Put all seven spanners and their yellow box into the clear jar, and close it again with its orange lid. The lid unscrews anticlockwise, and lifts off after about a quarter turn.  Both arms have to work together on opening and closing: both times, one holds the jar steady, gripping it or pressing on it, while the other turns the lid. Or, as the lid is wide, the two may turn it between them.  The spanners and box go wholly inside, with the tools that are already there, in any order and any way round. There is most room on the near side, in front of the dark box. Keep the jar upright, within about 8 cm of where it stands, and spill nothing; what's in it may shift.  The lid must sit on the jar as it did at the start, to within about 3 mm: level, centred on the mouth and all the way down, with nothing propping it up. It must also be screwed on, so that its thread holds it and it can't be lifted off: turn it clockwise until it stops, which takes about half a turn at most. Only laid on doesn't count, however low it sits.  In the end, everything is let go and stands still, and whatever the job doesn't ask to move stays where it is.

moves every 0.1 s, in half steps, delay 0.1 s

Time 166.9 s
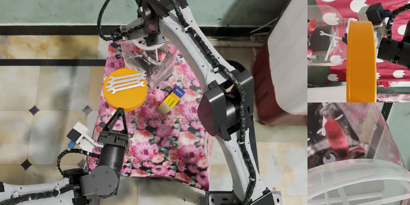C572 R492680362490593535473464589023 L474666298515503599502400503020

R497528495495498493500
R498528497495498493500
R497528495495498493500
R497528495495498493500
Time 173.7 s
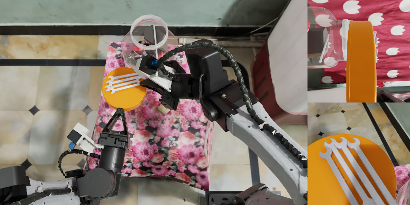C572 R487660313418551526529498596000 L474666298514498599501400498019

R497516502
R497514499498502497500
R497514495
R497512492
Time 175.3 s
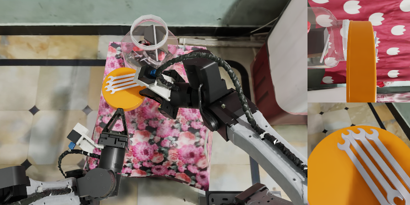C572 R486661308418552524528500596010 L474666298514498599501400498020

R498476508503502498520
R497476509506502498500
R498480508
R498482508
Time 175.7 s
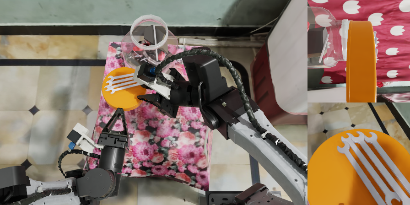C572 R486660308418552524528500596029 L474666298514498599501400497019

R500484507
R498484508
R498484508
R498484508
R499488506
R499496503
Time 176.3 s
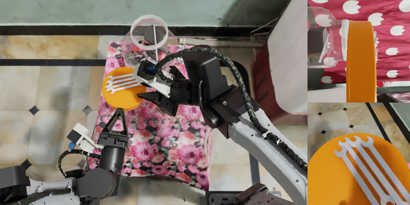C572 R486658309419552526529498596029 L474666298514498599501400497019

R499500498
hold
hold
hold
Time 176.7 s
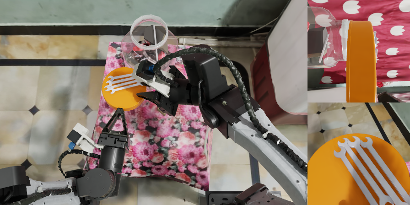C572 R486658309419553526529498596029 L474666298514498599501400497019

hold
R503500493500488500500
R504504485500474500500
R510506486497460499500
R514514488493452497500
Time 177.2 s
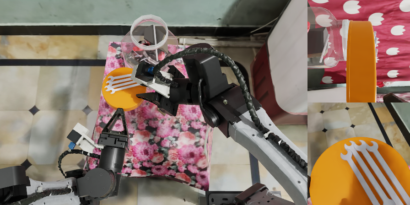C572 R486656308417552520521495598029 L474666298514498599501400498019

R524520496489446498506
R528518495487440499506
R529512504487440499506
R527506508487442502500
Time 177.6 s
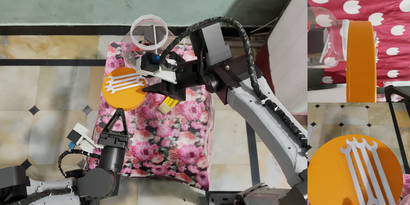C572 R489655314416555501497493600036 L474666298514498599501400498019

R513512515487454502500
R501516519487464502500
R490522510487480502500
R485522503488492504500
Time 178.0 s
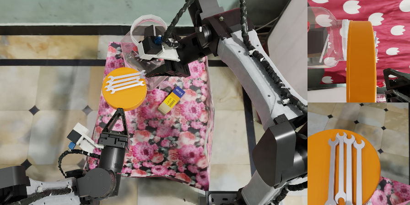C572 R488655322418556487477490597037 L474666298514498599501400498019

R489522488485498503500
R490520485482500502500
R491522484482500502500
R494522485482500502500
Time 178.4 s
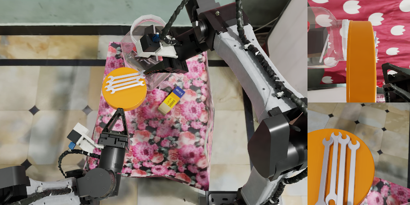C572 R487655323418555487477489597037 L474666298514498599501400498019

R497522485482500502500
R498520487482500502500
R500520486482500502500
R500520486482500502500
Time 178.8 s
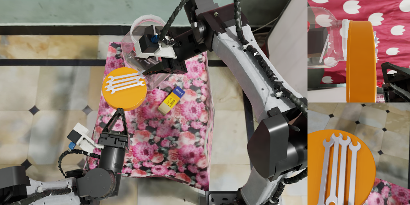C572 R487655322418555486476489597037 L474666298514498599501400498019

R499518488484500501500
R500512493488502501500
R499510496490502500500
R501510497492500498500
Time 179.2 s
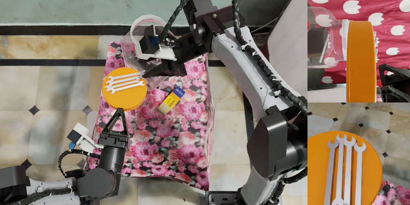C572 R487657321417553483477494597037 L474666298514498599501400498019

R500506500
hold
R501494502
R501490502
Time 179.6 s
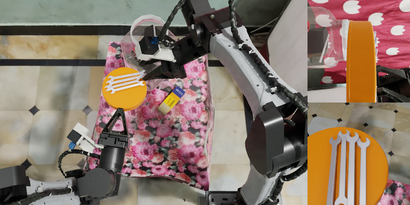C572 R487659320418554481477499597037 L474666298514498599501400498019

R499490503
R499492503
R499494503
R501496502
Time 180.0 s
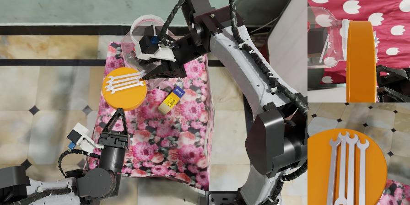C572 R487658321418553482477498597037 L474666298514498599501400498019

hold
hold
hold
hold
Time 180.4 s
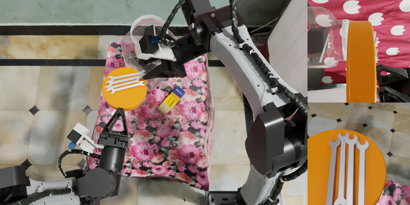C572 R487658321417553482477497597037 L474666298514498599501400498019

R503502501503502501500
R503506501504504502500
R503512501
R503514498
R503508501
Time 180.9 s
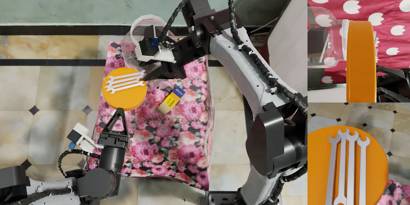C572 R487660320417553482477497597037 L474666298514498599501400498019

R503508501
R502506499
R502508499
R502508496500502500500
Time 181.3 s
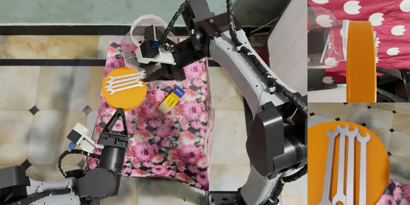C572 R487662321417553483477495597037 L474666298514498599502400498019

R504510495
R504510495
R505510497
R505508497
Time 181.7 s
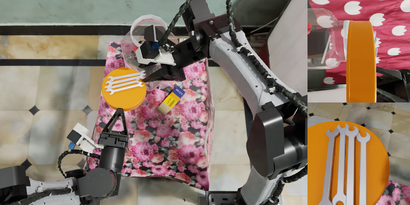C572 R487662321417552483477495597037 L474666298514498599503400498019

R505508497
R504508495
R504508495
R504508495
R503508498
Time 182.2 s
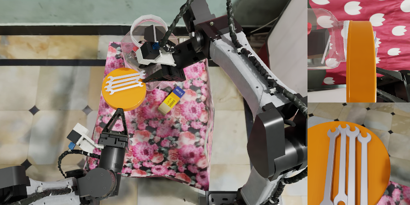C572 R487662320416552483477494597037 L474666298514498599502400498019

R504508499
R503508501
R502508499
R502506499
R502506499
R502506499
R502506499
R503506501
R503504501
R502504499
R502504499
R502504499
R503504501
R503504501
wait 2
R499502498499500498463
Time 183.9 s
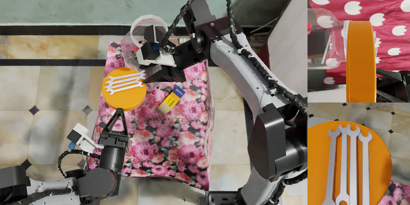C572 R487662320416552483478495597037 L474666298514498599503400498020

R499502498499500498463
R498500504500500500484
R499498506501500502487
R498498504501500502487
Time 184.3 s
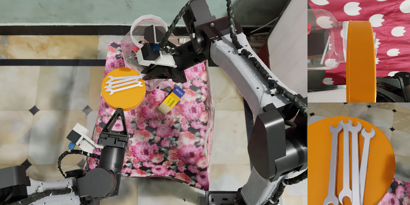C572 R488663320417553483478497597014 L474666298513498599502400498020

R498498504500500500487
R498498504
R498498504
R498500504
R498500504
R499502503
R499502503
R499502503
R499502503
R499502503
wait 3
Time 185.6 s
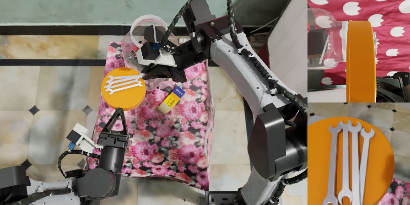C572 R488663320417553483478497597014 L474666298513498599501400498020

R499498503
R499492503
R499482503
R499470498
R499446496504500499490
R498422494507498500490
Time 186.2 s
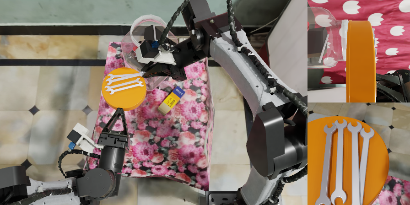C572 R488662321419556484478496598014 L474665298515497599499400497020

R499396491514498495490 L497506502
R498378487519498492490 L492512503498496508490
R502378489527496483490 L489516502497494509490
R505382494536496478490 L491516501497494509490
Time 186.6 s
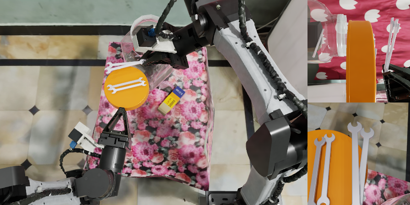C572 R488647325423563492479486597014 L475664298517496598497400496020

R520412518544496469490 L491516501497496509490
R533446541550496463490 L491512501498496508490
R545486566554496455490 L493510500499496506490
R552506583559496452490 L494508499
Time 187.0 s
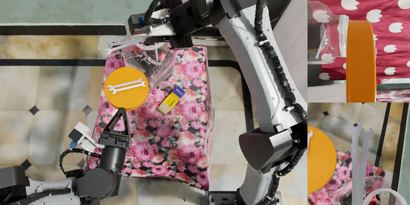C572 R491636333435575511474464590014 L475665298516497599499400497020

R552508586558496453490 L494508499
R547496586558496457490 L497508499
R537482582557494466490 L498506501
R531476573553494471490
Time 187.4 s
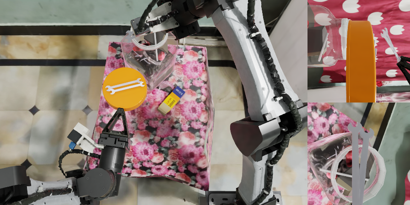C572 R499642346456585529462453580014 L474666298515498599501400498020

R522470560544494479490
R514472549537494487490
R504474531525496495490
R496474519517496500490
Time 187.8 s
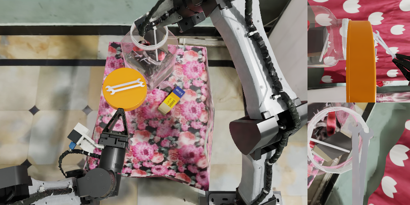C572 R503643353467585542455447572014 L474666298515498599501400497020

R491470508513494505490
R491470504512494506490
R489468502510494508490
R488468501510494508490
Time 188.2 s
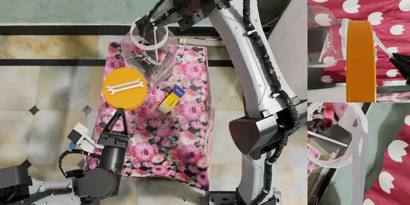C572 R503643354468584543454446570014 L474666298515497599501400497020

R490470500508496509490
R491470497508496509490
R492474496506498508490
R495478493503498505490
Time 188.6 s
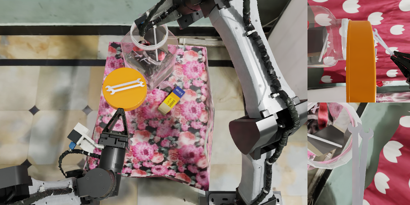C572 R502641356465582545454443568014 L474666298515497599501400497020

R499482491
R502484492
R503486493
R504490495
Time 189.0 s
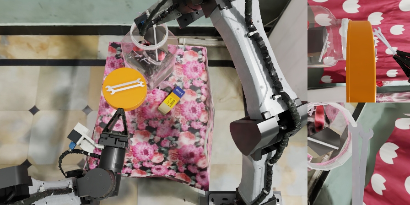C572 R502639355464581546454442567014 L474666298515497599501400497020

R503498498
R502504496
R501506497
R502506499
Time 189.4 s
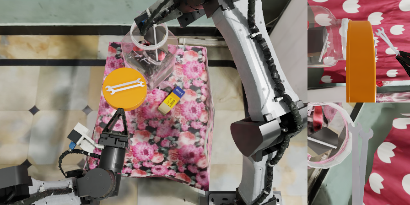C572 R502638354464581546455442567014 L474666298515497599501400497020

R501504502
R501504502
hold
R499504503
R499504503
R499504503
R499516506499500496490
R498530508499502491490
R495554513494500485490
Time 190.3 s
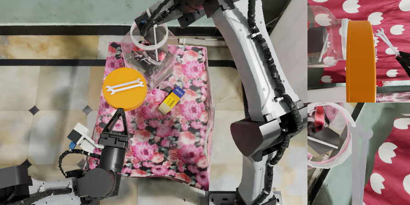C572 R502639354464581546454442567014 L474666298515497599501400497020

R493578517491502480490
R482594520487500477490
R476610521484498477490
R476614521484498477490
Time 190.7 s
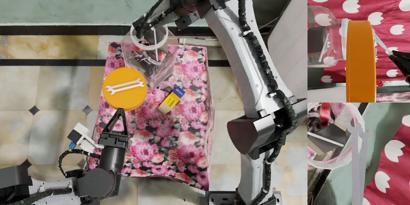C572 R501647356471586542450449570014 L474666298515497599501400497020

R479606522488498479490
R480594521492498481490
R479592522495498482490
R478598520492498481490
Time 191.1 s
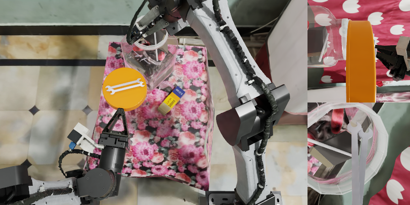C572 R498658358477589539445455571014 L474666298515497599501400497020

R478606518492498481490
R481602515490498482490
R483592514491498484490
R486582512493498486490
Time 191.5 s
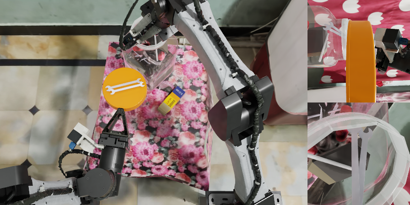C572 R495670360483592535442462572014 L474666298515497599501400497020

R485576510494498487490
R487562509496496488490
R486556507498496489490
R489552505496498491490
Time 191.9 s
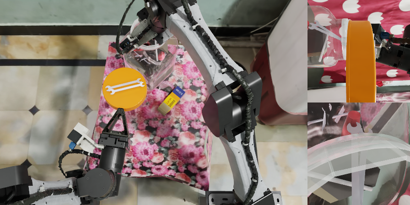C572 R493676361486593533440465572014 L474666298515497599501400497020

R491548504495498493490
R492542503495498493514
R494536502495498493509
R496532501497498495507
